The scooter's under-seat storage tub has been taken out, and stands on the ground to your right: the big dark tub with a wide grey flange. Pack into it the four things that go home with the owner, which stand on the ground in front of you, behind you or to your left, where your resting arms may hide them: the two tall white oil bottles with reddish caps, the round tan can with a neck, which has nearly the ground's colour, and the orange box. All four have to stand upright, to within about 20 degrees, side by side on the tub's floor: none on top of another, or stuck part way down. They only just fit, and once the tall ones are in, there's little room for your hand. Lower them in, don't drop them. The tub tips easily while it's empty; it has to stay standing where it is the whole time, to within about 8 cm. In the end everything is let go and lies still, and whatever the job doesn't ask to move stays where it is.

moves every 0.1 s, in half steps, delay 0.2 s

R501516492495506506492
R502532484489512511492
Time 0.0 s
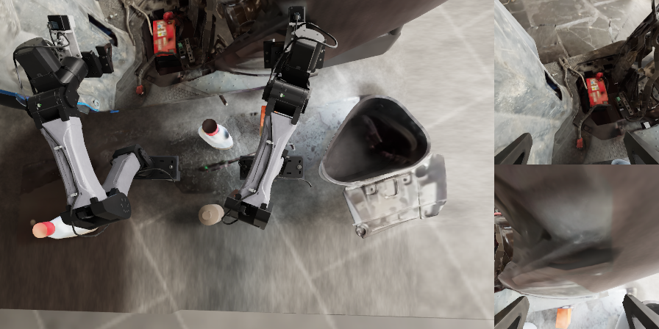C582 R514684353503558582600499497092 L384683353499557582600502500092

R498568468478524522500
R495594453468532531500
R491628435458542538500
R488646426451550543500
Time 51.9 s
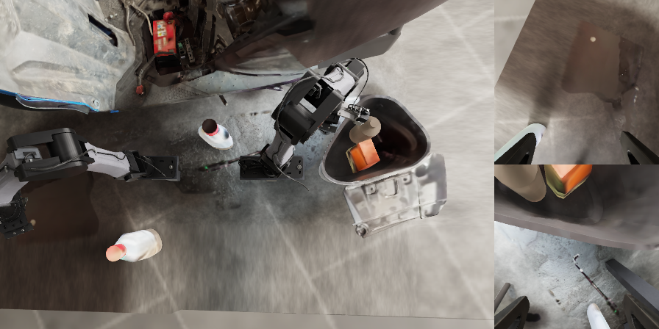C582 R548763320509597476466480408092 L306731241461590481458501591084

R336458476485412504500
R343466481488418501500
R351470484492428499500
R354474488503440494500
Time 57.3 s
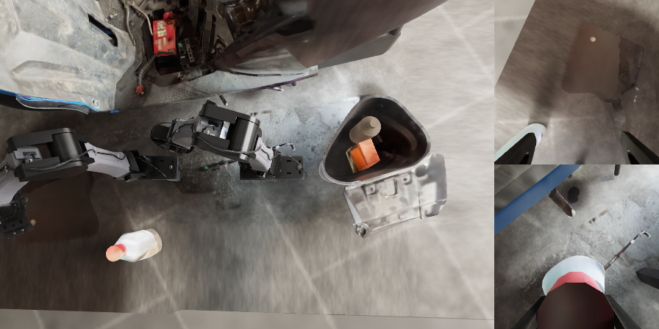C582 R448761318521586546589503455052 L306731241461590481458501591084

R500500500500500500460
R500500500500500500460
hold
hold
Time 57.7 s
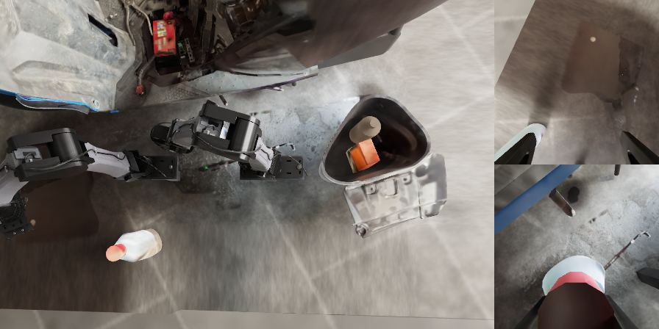C582 R448761318521586546589503455050 L306731241461590481458501591084

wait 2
R506488499498500498490
R512478497499500494490
R515454496497500494490
R517428496497500492490
R525394495495500489490
R532362502497500490490
R557338516505504492490
R579326529509506493490
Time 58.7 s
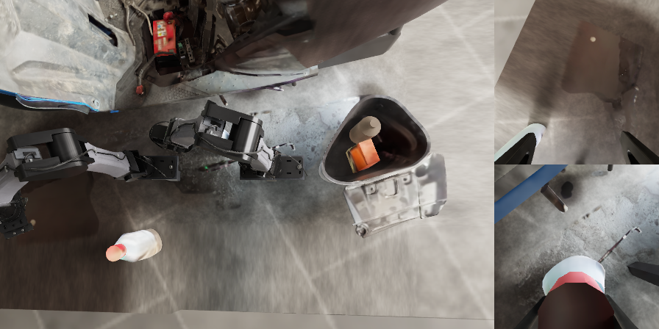C582 R450758315524589540589497454050 L306731241461590481458501591084

R619330535509514493490
R651338537507518487490
R674352529506520483490
R683362520504520480490
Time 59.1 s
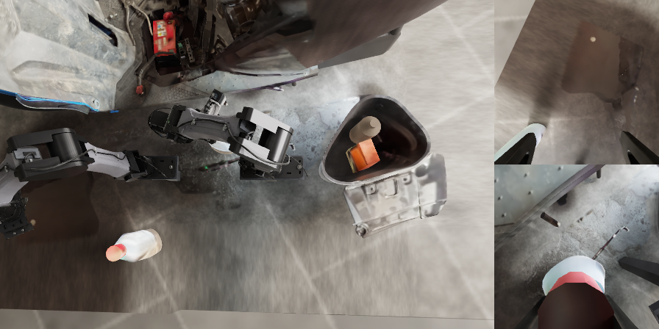C582 R458739317523590536585500447050 L306731241461590481458501591084

R684370512504522482490
R678372505504522486490
R671374501507524491490
R662378494509524491490
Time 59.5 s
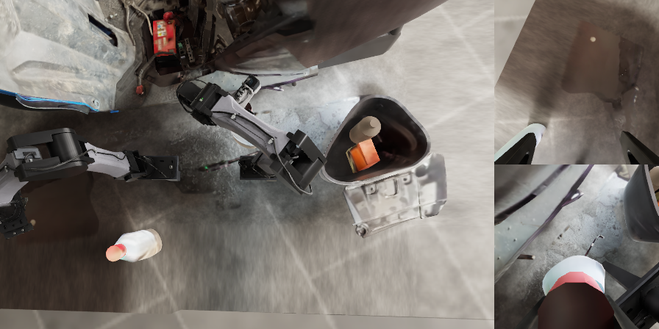C582 R483724321531590529573497431050 L306731241461590481458501591084

R650384486509524491490
R639390479509524491490
R632394472509526491490
R624394467511528489490
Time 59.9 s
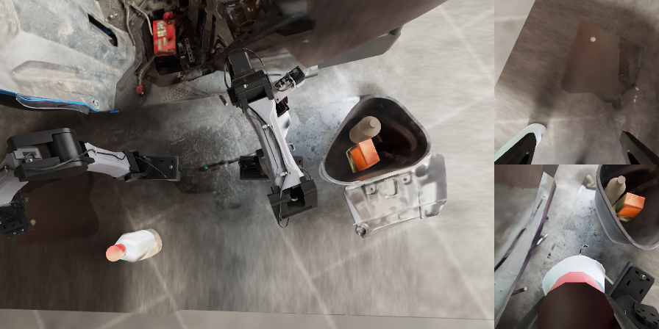C582 R508711320537591520552497415050 L306731241461590481458501591084

R625392461513534487490
R627390460514538485490
R640398453510546483490
R653404448510548479490
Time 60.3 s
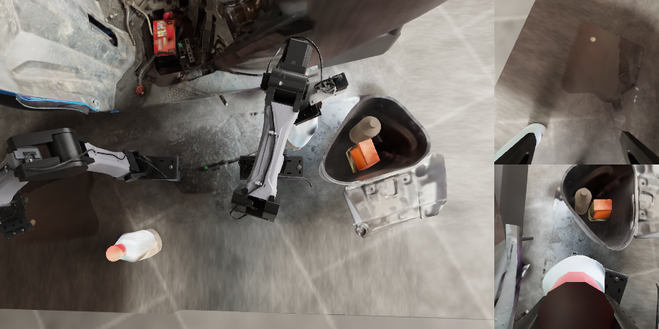C582 R528700313540591508526497403050 L306731241461590481458501591084

R658416439509548477490
R660424433509546473490
R645432443509534471490
R630434452510526467490
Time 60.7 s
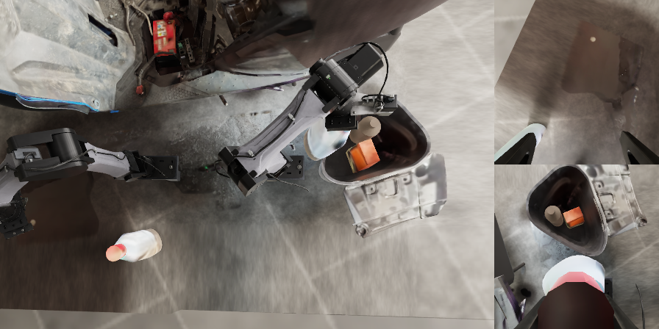C582 R549694302536593491490494401050 L306731241461590481458501591084

R598436469510516467490
R575434480510510467490
R551434492508502467490
R539434496508500467490
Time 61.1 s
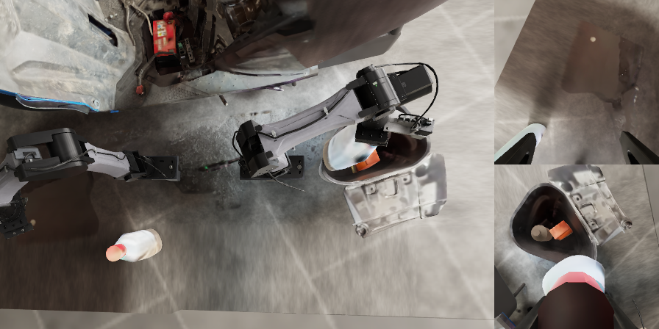C582 R564694293533593484473493404050 L306731241461590481458501591084

R532434498506498466490
R532434498506498466490
R532434498506500466490
R533434496506500466490
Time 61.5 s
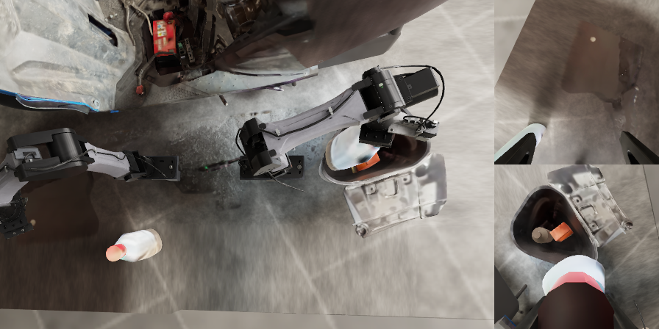C582 R566694292532593484471494404050 L306731241461590481458501591084

R532438498505500468490
R526448497503500472490
R518462498502500478490
R510474497502502484490
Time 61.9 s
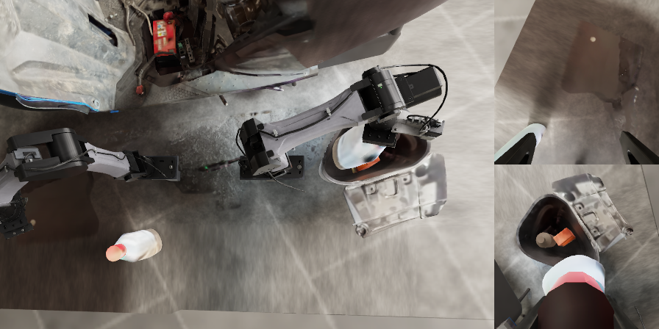C582 R568690292538591486472497404050 L306731241461590481458501591084

R504484496499502490490
R504490496499502494490
R504494498
R506496501
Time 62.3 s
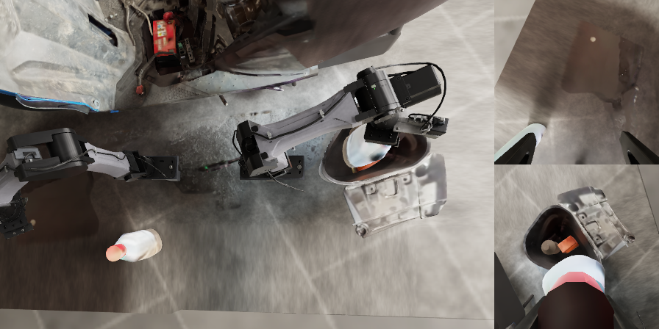C582 R569687292544589487472500404050 L306731241461590481458501591084

R504496502
R504498502
R504498502
R504498502
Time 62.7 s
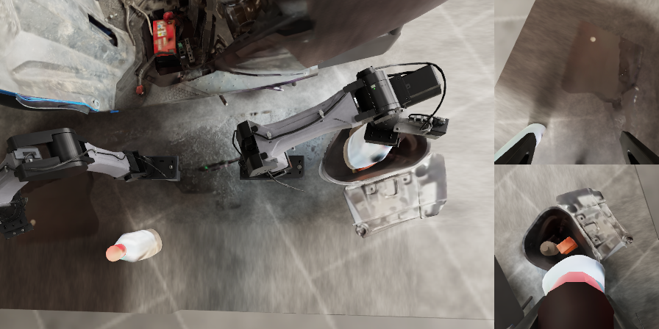C582 R570687292545588486471499404050 L306731241461590481458501591084

hold
hold
hold
hold
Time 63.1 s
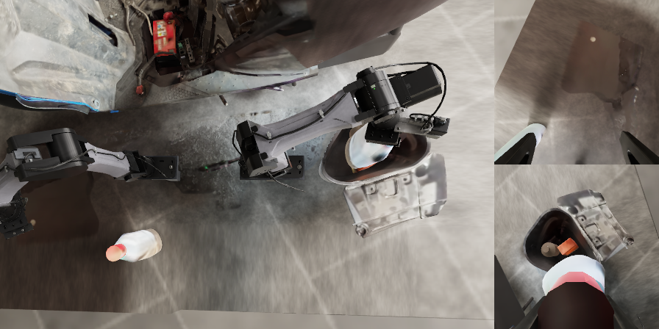C582 R570686292545588486471499404050 L306731241461590481458501591084

R508510503502500498490
R516522504505500494490
R520558502505500494490
R522596500
R516626498502502500490
R514636502
R511632505
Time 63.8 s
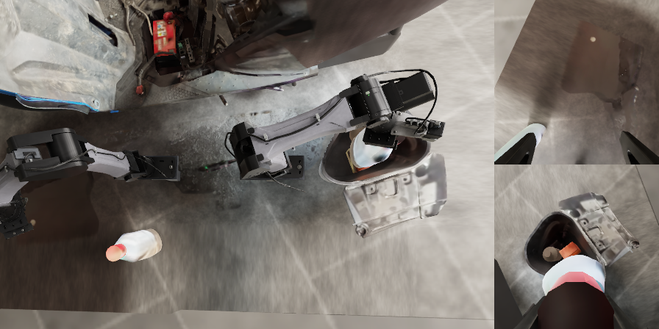C582 R572694292549586486470502405049 L306731241461590481458501591084

R515624508505498494490
R519618508505498490490
R523618511505498489490
R521620510505498490490
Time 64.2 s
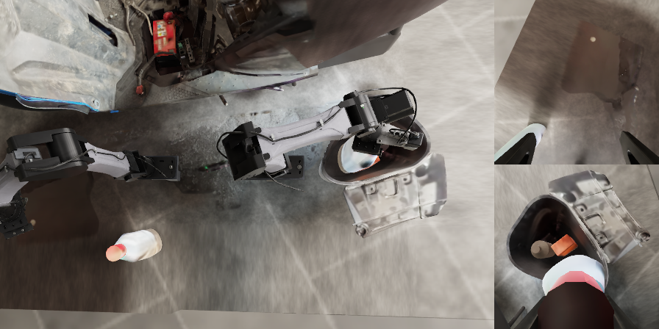C582 R570714291545588485470499405049 L306731241461590481458501591084

R519624510505498492490
R515620510505498494490
R513622509
R509612509502498500490
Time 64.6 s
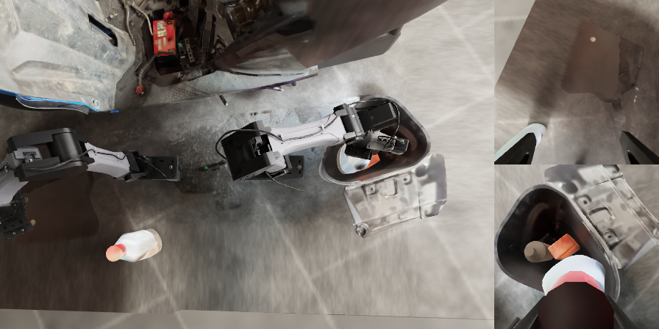C582 R571732291547587486470501405049 L306731241461590481458501591084

R503600508502498504490
R499578506
R497564506
R492552503502498504490
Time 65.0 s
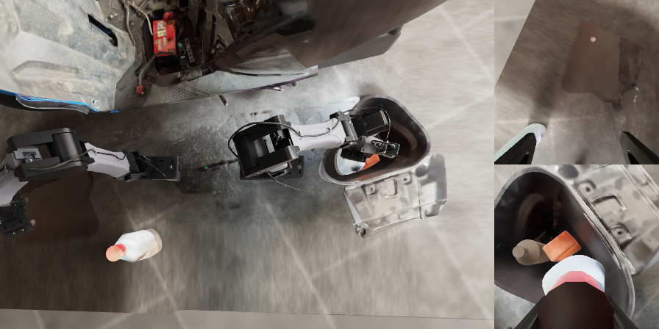C582 R571747292547587486470501405049 L306731241461590481458501591084

R486550502499498508490
R486542500499498508490
R484538500499498508490
R484536498499498508490
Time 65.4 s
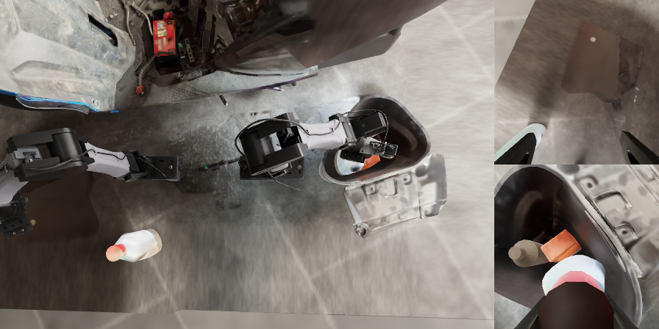C582 R572752292548587486469501405049 L306731241461590481458501591084

R484534498499498508490
R484534498499498508490
R484534500499498508490
R484530500499498508490
R484522498499498508490
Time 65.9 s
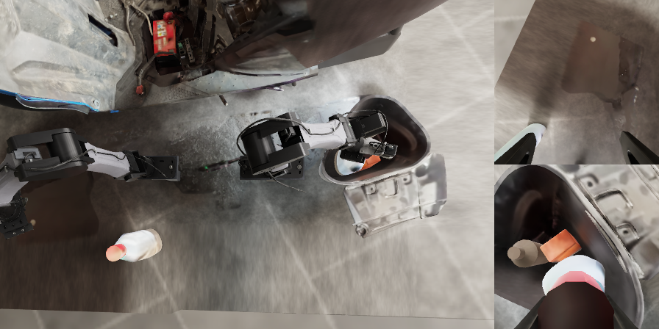C582 R572753292548587486469501405049 L306731241461590481458501591084

R488514499501498506490
R492508501
R494504503
R496502504
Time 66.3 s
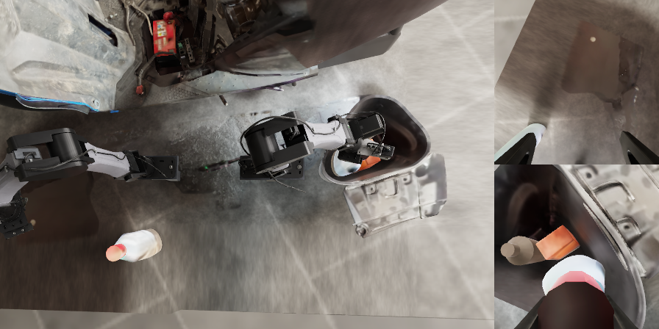C582 R571756292546588485470500405049 L306731241461590481458501591084

R496502502
R496502500
R496502500
R496502500
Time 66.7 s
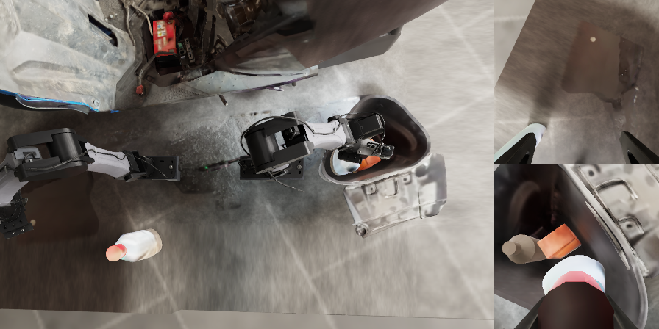C582 R571756292546588487470501404049 L306731241461590481458501591084

hold
R496502500
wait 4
R498500498498502502537
R498500498498502502537
R498500498498502502531
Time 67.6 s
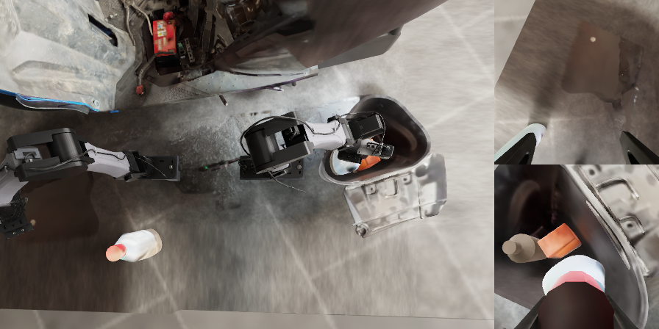C582 R570756292546588487471501404052 L306731241461590481458501591084

R487508494499502508500
R479512494499500510500
R478512496499500510500
R478512498499500510500
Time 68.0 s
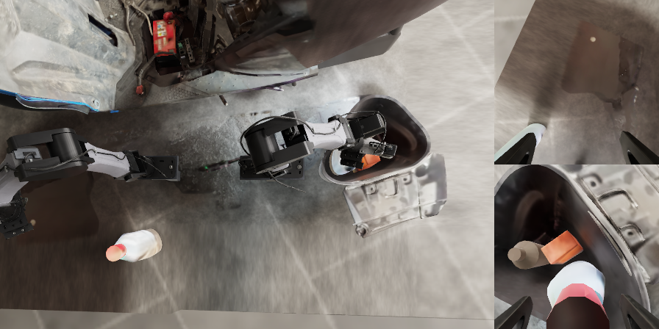C582 R573755292549586487470502405086 L306731241461590481458501591084

R480512498499500510500
R484510496499500508500
R480502496499502508500
R474492497499502510500
R470466497497500510500
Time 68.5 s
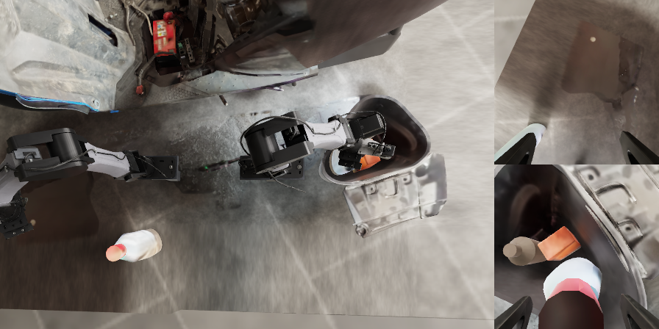C582 R571756292546588486470500405086 L306731241461590481458501591084

R470440499497500508500
R461416504491492507500
R445408506483484512500
R415426507465464522500
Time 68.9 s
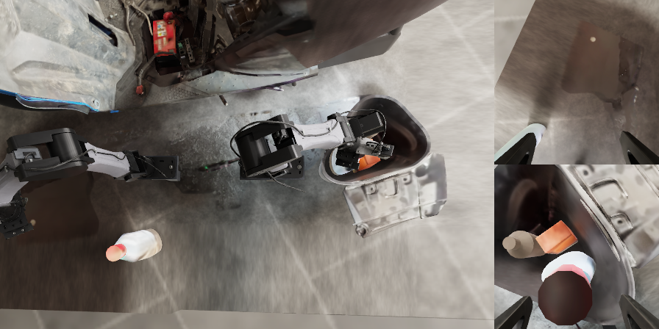C582 R568752291543589485470499405086 L306731241461590481458501591084

R395446505450450533500
R377474503441436542500
R373488498435428545500
R374498494437424545500
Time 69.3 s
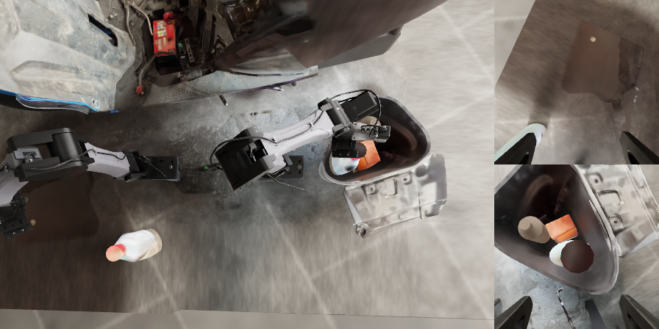C582 R558736297542589484490487401086 L306731241461590481458501591084

R378500495439420544500
R380502493443420544500
R382504493445418544500
R384508489445418544500
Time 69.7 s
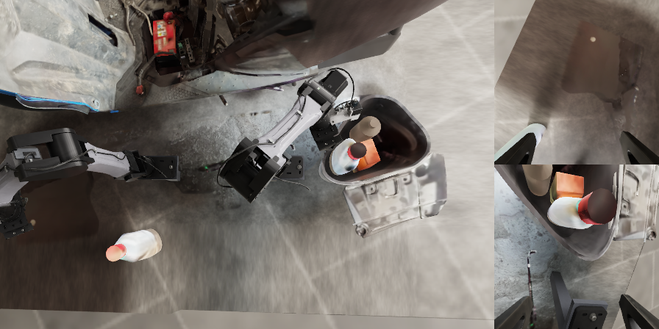C582 R542736302533591477530466411086 L306731241461590481458501591084

R383510487445418544500
R381512485447416544500
R379512481449416545500
R382510473449416543500
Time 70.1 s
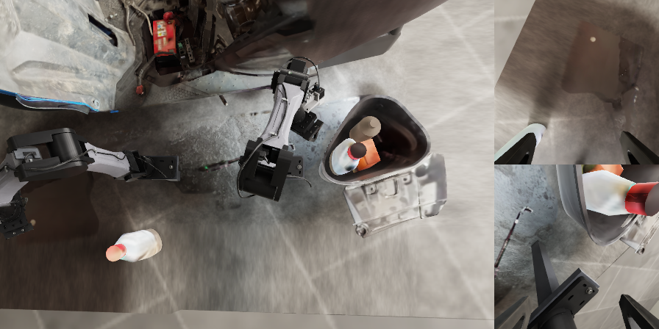C582 R524737305530591471572458444086 L306731241461590481458501591084

R385508467449414539500
R388506460450412537500
R392504456452412535500
R394500442454412533500
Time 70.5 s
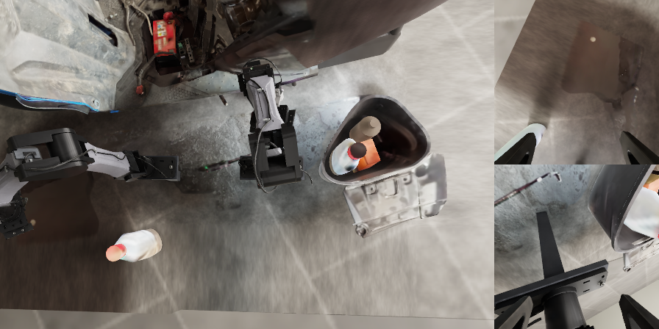C582 R506740307530590468594467494086 L306731241461590481458501591084

R393500432454412533500
R389498415456414533500
R384498403458414534500
R377498390464414536500
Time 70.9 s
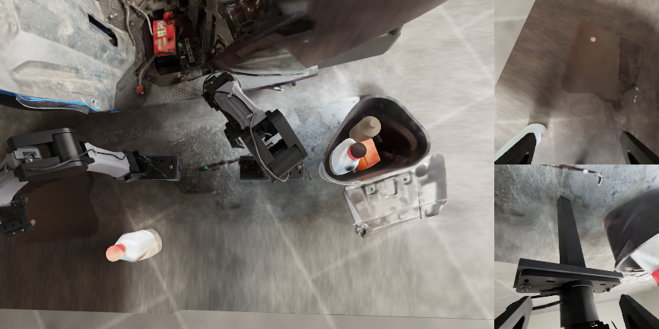C582 R485742302532590472584487553086 L306731241461590481458501591084

R372500383468416539500
R367502375471418543500
R361504370475418546500
R358506368481422548500
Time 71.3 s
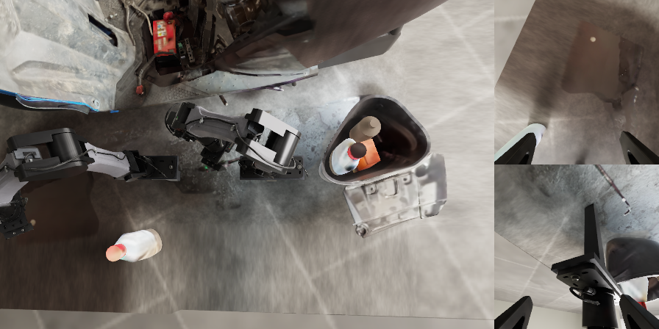C582 R466741287529593477546507589086 L306731241461590481458501591084

R353506369484426551500
R349506371486436551500
R343508374488444551500
R338508378488450551500
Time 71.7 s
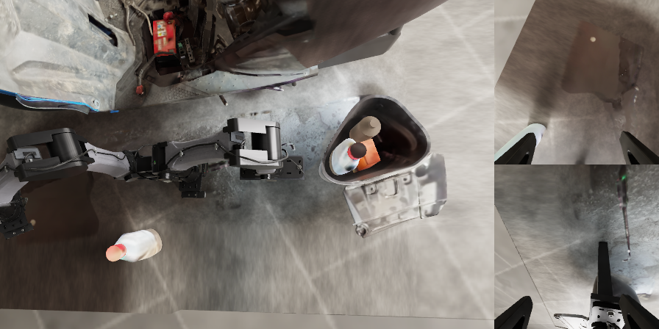C582 R444741267515597482500518598086 L306731241461590481458501591084

R336510379490454551500
R334510381492458553500
R332508381494462556500
R330508381494464558500
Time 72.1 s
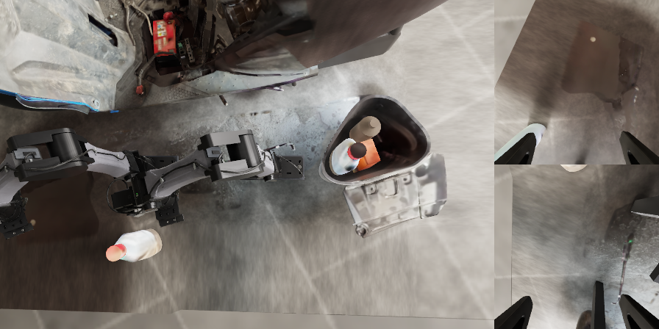C582 R421741248495598479470519594086 L306731241460590481458501591084

R328506381493464560500
R328506381495466562500
R332506381495468562500
R353508393496474556500
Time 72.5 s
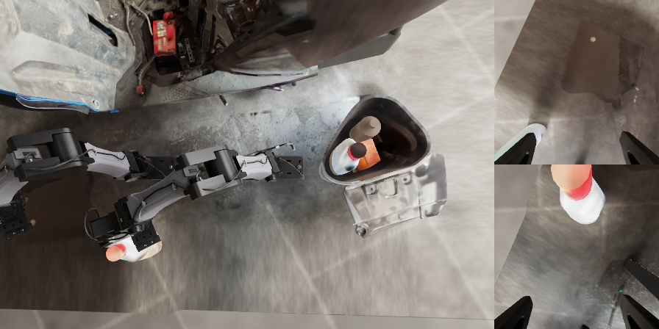C582 R397741230475593474451511586086 L306731241460590481458501591084

R374508406495478550500
R409510432496484536500
R433512448497488526500
R457512467498490518500
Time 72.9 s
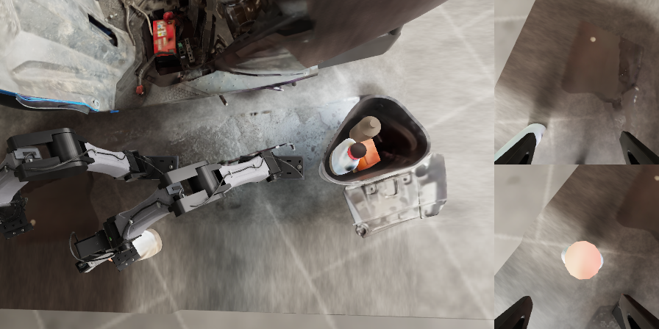C582 R379742217458585469441501580086 L306731241460590481458501591084

R470512477498492514500
R478516481499494510500
R480516482499494508500
R482518482499494508500
